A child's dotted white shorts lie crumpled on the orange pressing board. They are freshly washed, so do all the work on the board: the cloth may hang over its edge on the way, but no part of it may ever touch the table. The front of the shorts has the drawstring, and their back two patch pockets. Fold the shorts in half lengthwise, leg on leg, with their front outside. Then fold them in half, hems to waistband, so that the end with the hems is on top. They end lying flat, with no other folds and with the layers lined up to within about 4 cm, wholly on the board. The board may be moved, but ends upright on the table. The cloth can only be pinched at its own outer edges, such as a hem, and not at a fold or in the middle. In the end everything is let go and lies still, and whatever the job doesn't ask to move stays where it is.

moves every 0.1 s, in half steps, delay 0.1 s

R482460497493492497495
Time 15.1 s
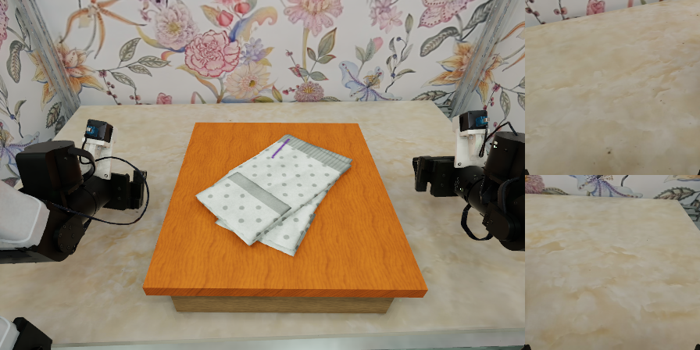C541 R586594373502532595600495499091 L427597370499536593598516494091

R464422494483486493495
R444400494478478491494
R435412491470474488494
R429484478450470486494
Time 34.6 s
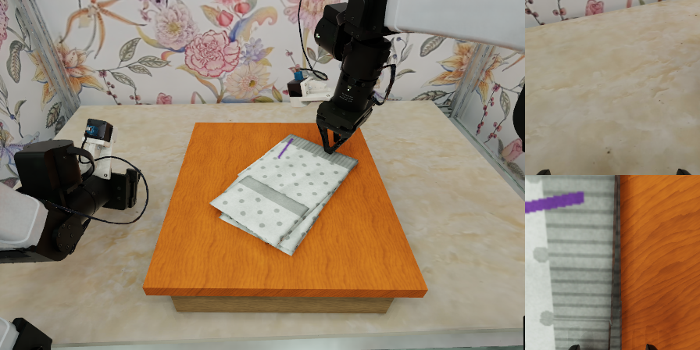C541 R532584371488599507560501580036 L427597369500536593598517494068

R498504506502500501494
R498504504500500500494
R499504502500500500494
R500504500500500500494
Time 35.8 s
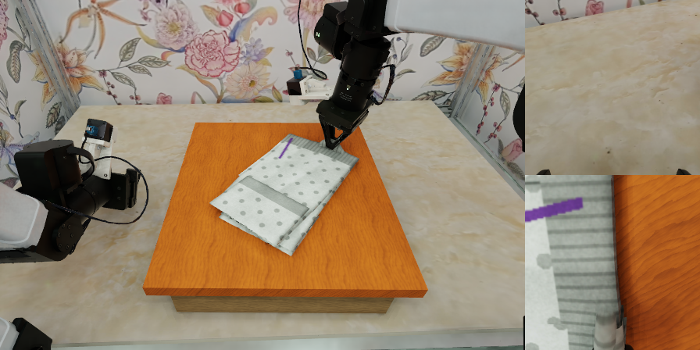C541 R531584372487599509560501580012 L427597369500536593598517494068

R501504498498500499495
R501504498498500499495
R501502498498500499507
hold
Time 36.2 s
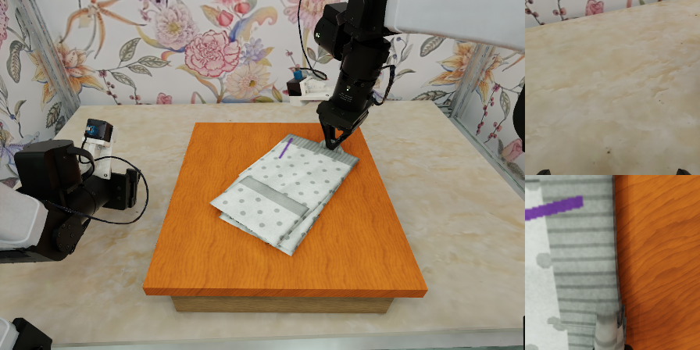C541 R531584372488599508560501580011 L427597369500536593598517494068

hold
hold
hold
hold
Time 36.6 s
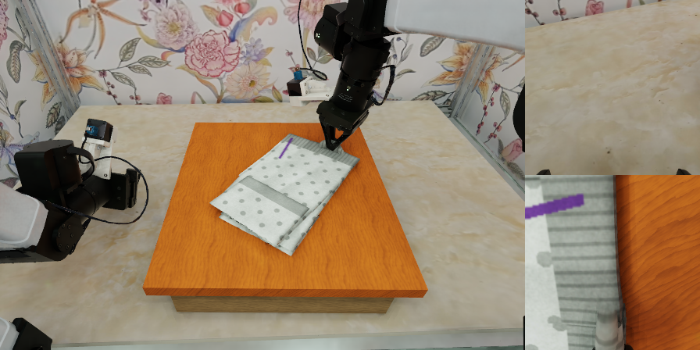C541 R531584372488599508560501580012 L427597369500536593598517494068

hold
hold
hold
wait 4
R499498502502500501514
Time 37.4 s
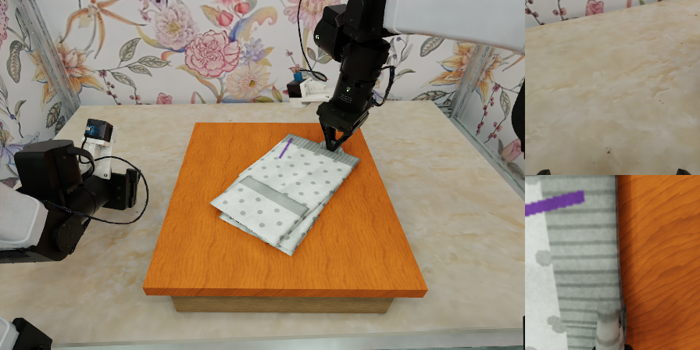C541 R532585372488599507560501580012 L427597369500536593598517494068

R499498502502500501511
R499498502502500501506
hold
hold
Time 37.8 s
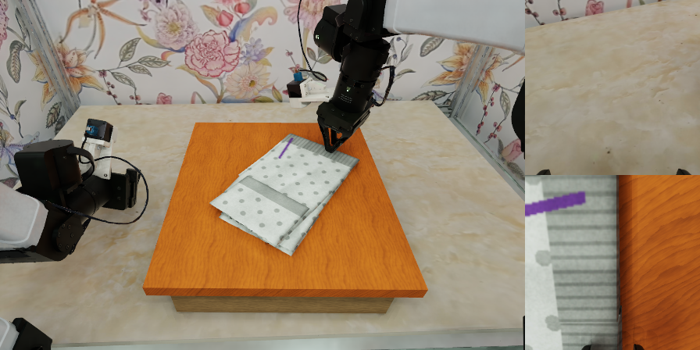C541 R532585372488599507560501580023 L427597369500536593598517494068

hold
R499500502
R499502502
hold
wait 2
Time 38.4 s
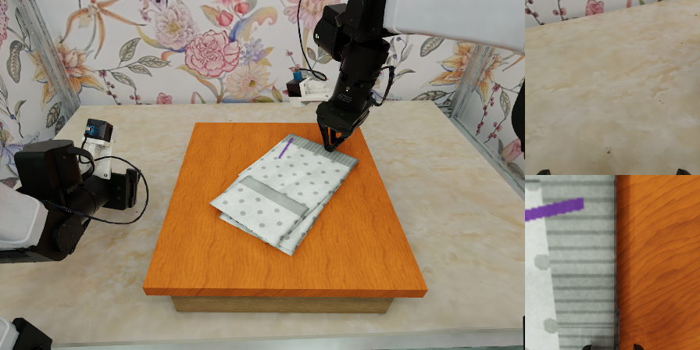C541 R531585372488599508560501580023 L427597369500536593598517494068

R501504498
R502502496498500499495
R501502498500500500495
R501500498500500500494
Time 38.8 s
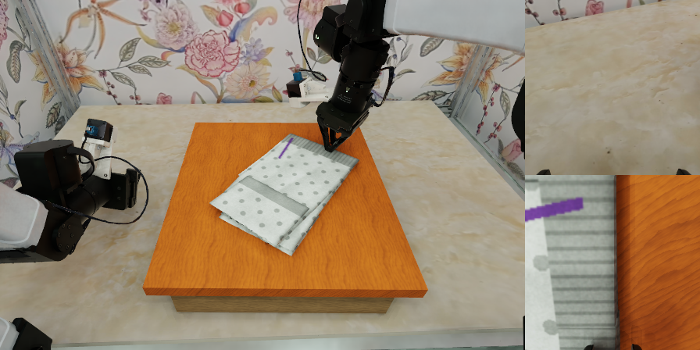C541 R531585372488599508560501580019 L427597369500536593598517494068

R501500498500500500494
R500496500500500500494
R500498500500500500495
R500496500500500500495
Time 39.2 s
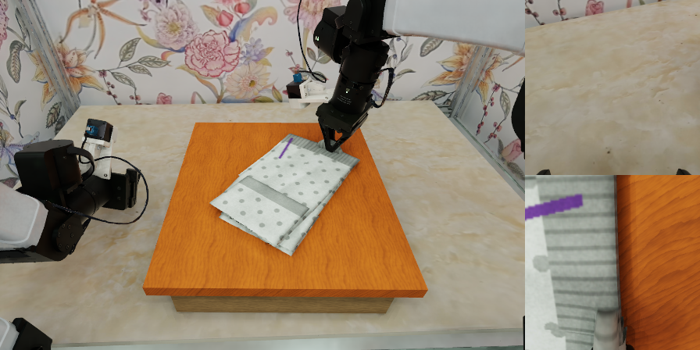C541 R531585372488599508560501580013 L427597369500536593598517494068

R500496500500500500495
R500498500500502500495
R500496500500500500507
hold
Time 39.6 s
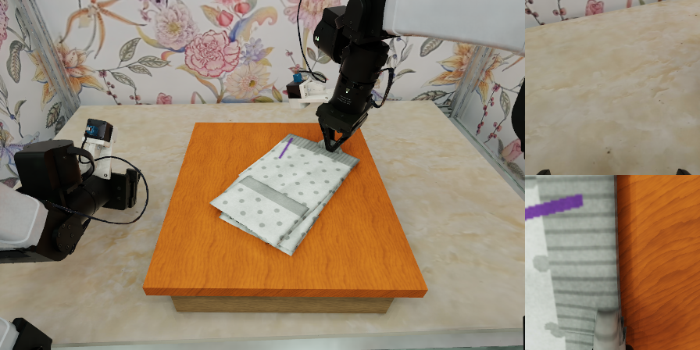C541 R531585372488599508560501580012 L427597369500536593598517494068

hold
hold
R492466493512496492500
R486434488526490485500
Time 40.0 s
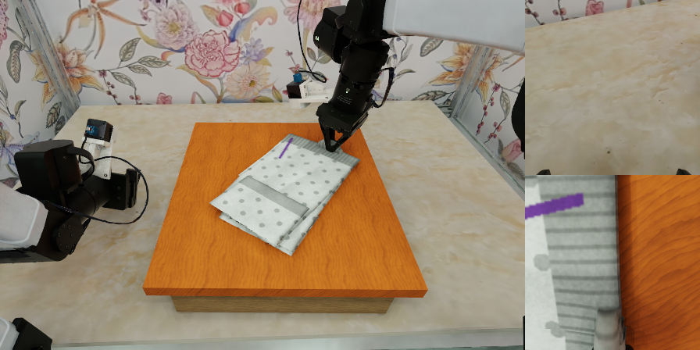C541 R531585372488599507560501580012 L427597369500536593598517494068

R481408484537486478500
R478386480545484475500
R486382486548484477500
R496392490549486475500
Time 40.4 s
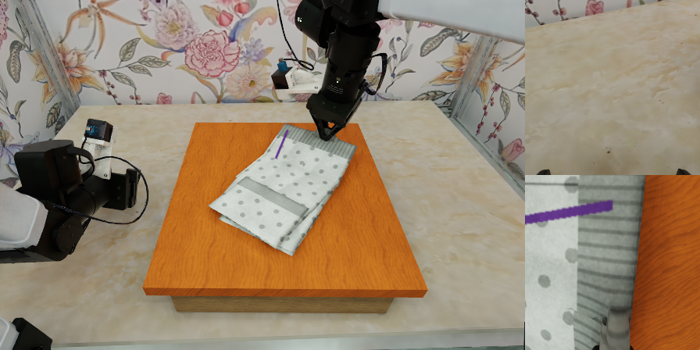C541 R526574369495598521551484584012 L427597369500536593598517494068

R501406492548488472500
R502412494550486473500
R499410497550484473500
R501404503551484475500
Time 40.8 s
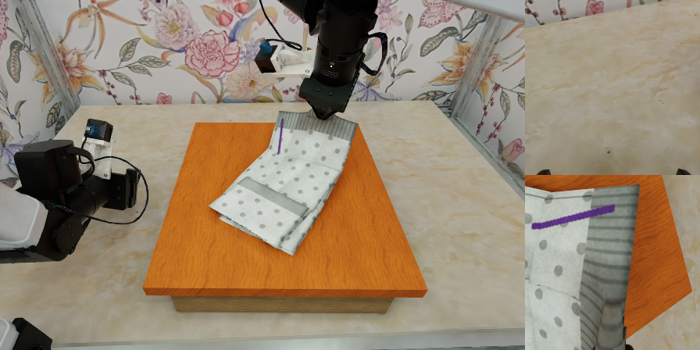C541 R523562365503591541539461583012 L427597369500536593598517494068

R503402508554484474500
R504400512554484474500
R503396514554482474500
R504394517554482474500
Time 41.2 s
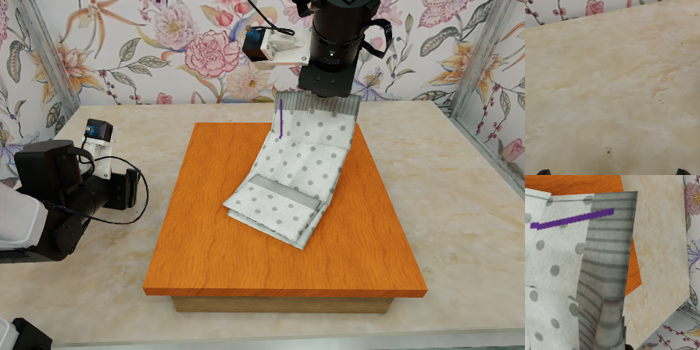C541 R521550363508580559524441577012 L427597369500536593598517494068

R505388519555482477500
R505382519555482477500
R507374520555480481500
R507370520554480485500
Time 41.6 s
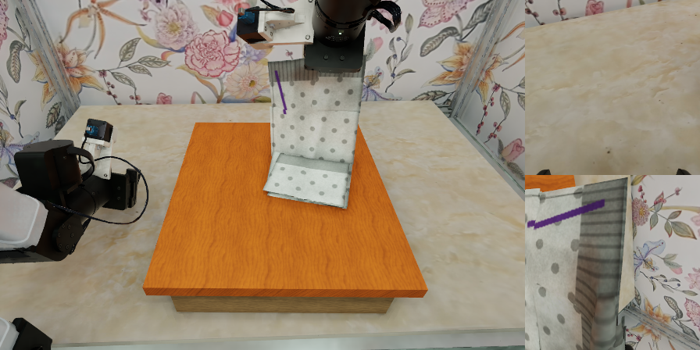C541 R521539363508567574509426567012 L427597369500536593598517494068

R508362523552480489500
R507354525550480494500
R508350527545480497500
R509344525543480500500
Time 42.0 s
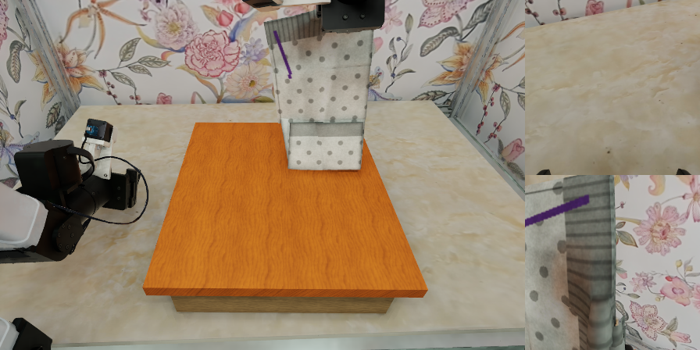C541 R521523365501551586494414551012 L427597369500536593598517494068

R515338526540480503500
R514344525535480504500
R506388517524484504500
R494444515514490502500
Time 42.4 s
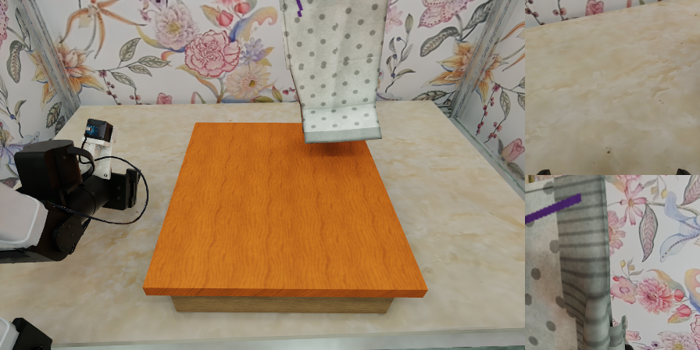C541 R525497368491533594491406532012 L427597369500536593598517494068

R486498514504494495500
R483514515
R487508516
R490502513
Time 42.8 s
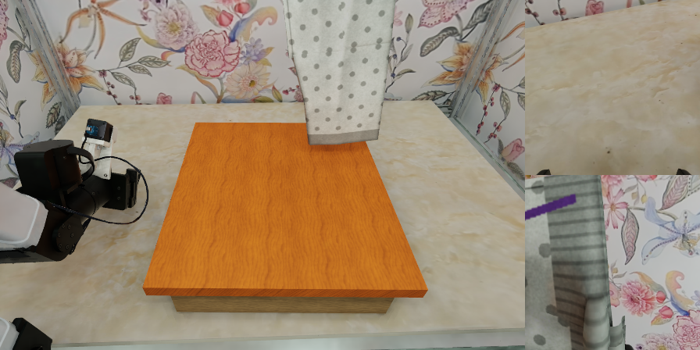C541 R525494368488531594488405529012 L427597369500536593598517494068

R493494512
R496492509505502504500
R498490506505502504500
R498494504
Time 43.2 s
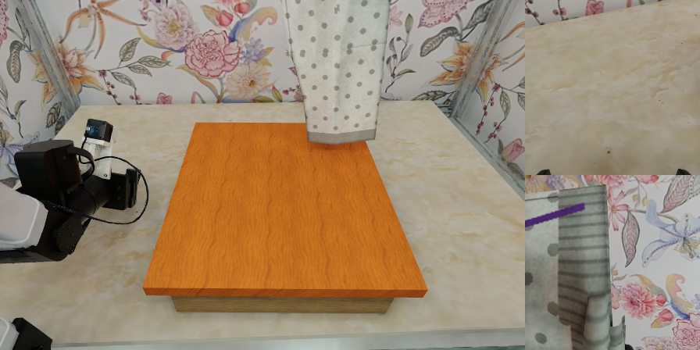C541 R523495369487530594488405529012 L427597369500536593598517494068

R501496503
hold
hold
hold
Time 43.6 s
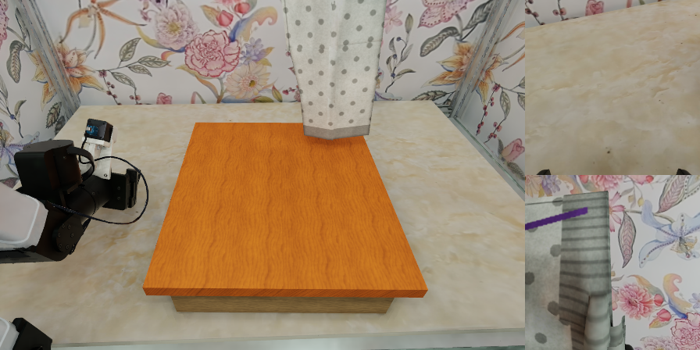C541 R523494370487529595489404528012 L427597369500536593598517494068

hold
hold
hold
hold
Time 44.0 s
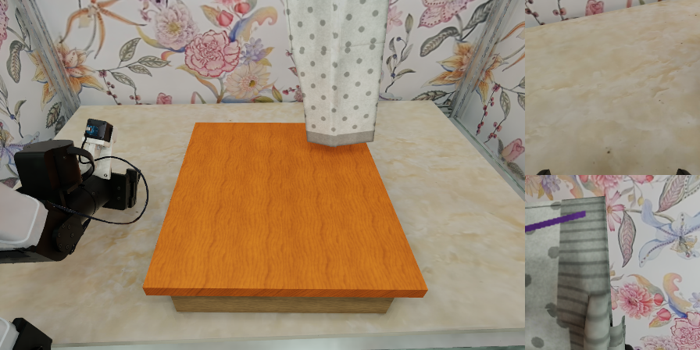C541 R523494370487529595489404527012 L427597369500536593598517494068

hold
hold
hold
hold
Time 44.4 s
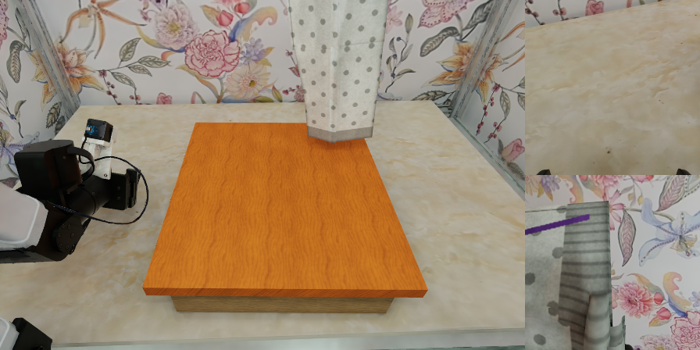C541 R523494370488529595489404527012 L427597369500536593598517494068

hold
hold
hold
hold
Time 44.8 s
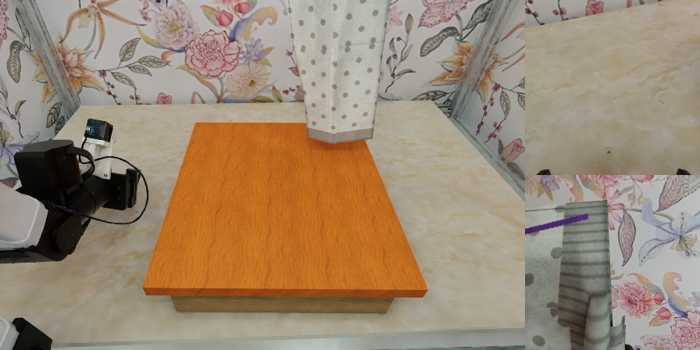C541 R523494370488529595489404527012 L427597369500536593598517494068

hold
hold
hold
hold
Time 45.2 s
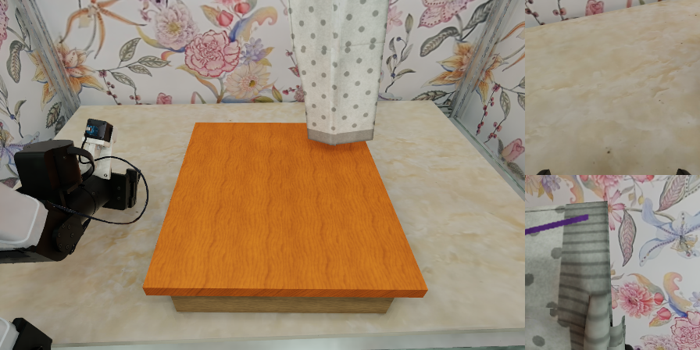C541 R523494370488529595489405528012 L427597369500536593598517494068

hold
hold
hold
hold
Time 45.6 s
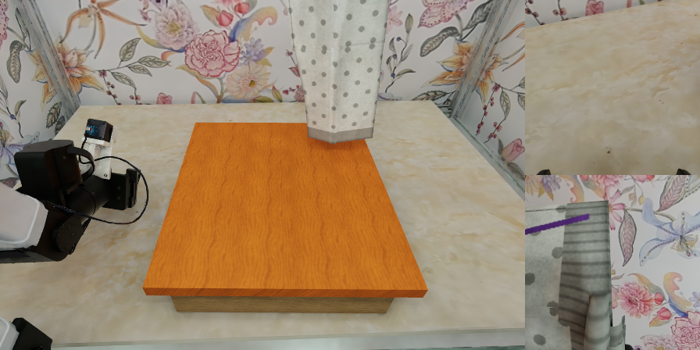C541 R523494370488529595489405528012 L427597369500536593598517494068

hold
hold
hold
hold
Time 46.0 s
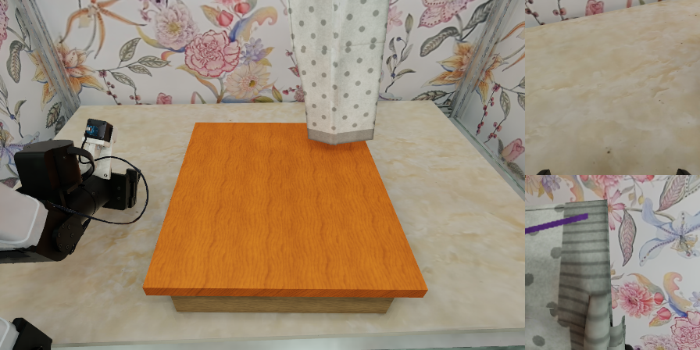C541 R523494370488529595489405528012 L427597369500536593598517494068

hold
hold
hold
hold
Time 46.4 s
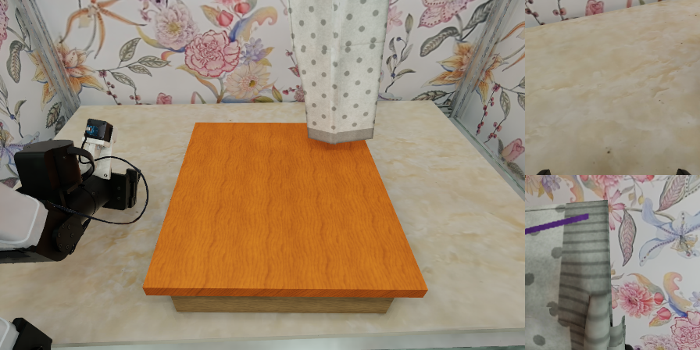C541 R523494370488529595489405528012 L427597369500536593598517494068

hold
hold
hold
hold
hold
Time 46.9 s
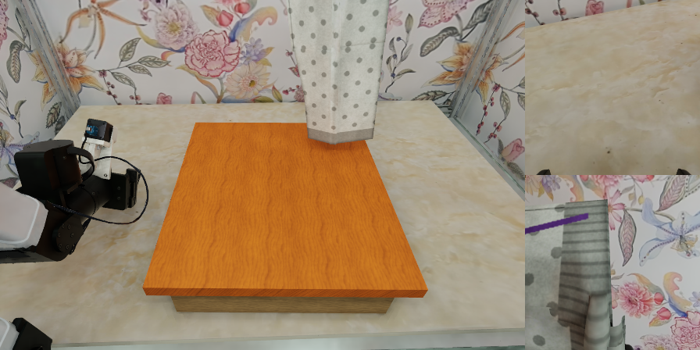C541 R523494370488529595489405528012 L427597369500536593598517494067

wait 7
R494500530506500502500
R487500559511500505500
R481502572515498506500
R468506584517496507500
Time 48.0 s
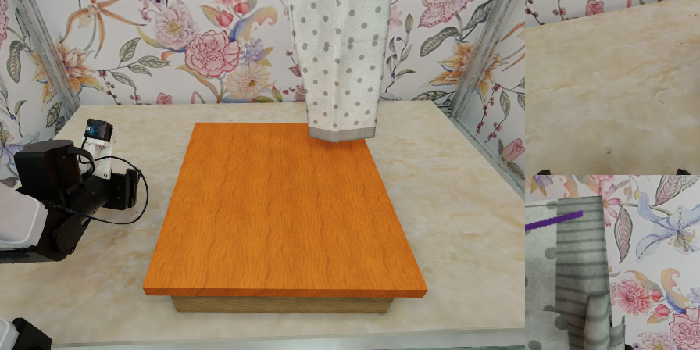C541 R525494374490526596490404525012 L427597369500536593598517494067

R463504586519492508500
R463494580520492510500
R465492581522492509500
R464490583524492510500
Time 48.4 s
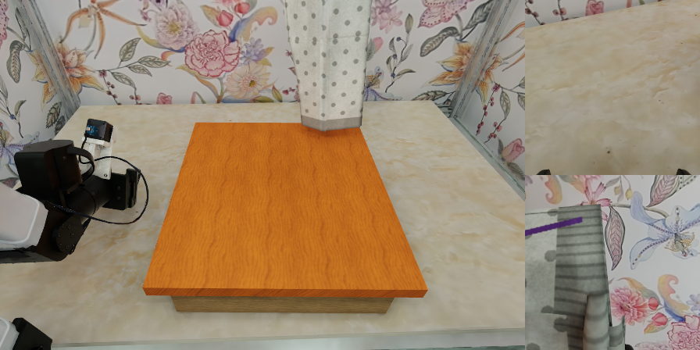C541 R522496387490520597492402520012 L427597369500536593598517494067

R467488575522492509500
R470502574518494509500
R469510570515494511500
R475524550508494512500
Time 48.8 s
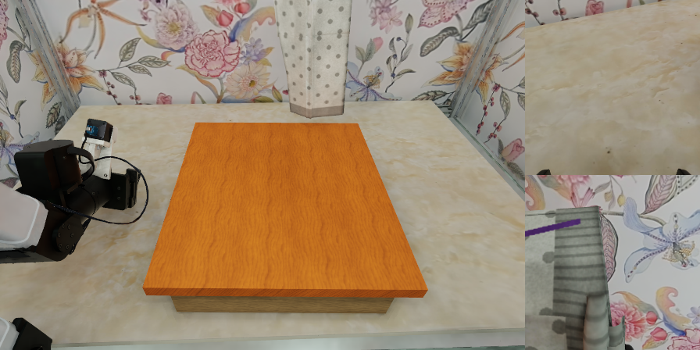C541 R519500400489514598494401514012 L427597369500536593598517494067

R481540531499494513500
R486548492487494510500
R489558463477494510500
R496540429475496509500
